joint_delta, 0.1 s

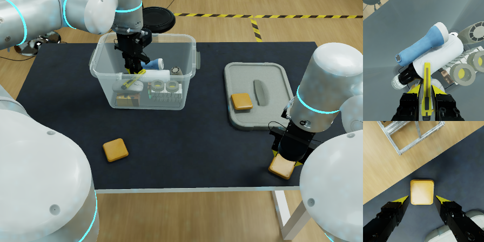R joints -124 75 -41 124 -82 57 -24, 539 -285 48, 0 0 -100, 55 83 0, 54. L joints 98 45 14 75 78 14 -80, 872 184 87, 0 0 -100, -60 -80 0, 22. Camera 53 44 795, 65 -2 -76, -2 -100 1

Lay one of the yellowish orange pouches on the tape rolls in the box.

R500500500500500500500499 L502498500498502499498507
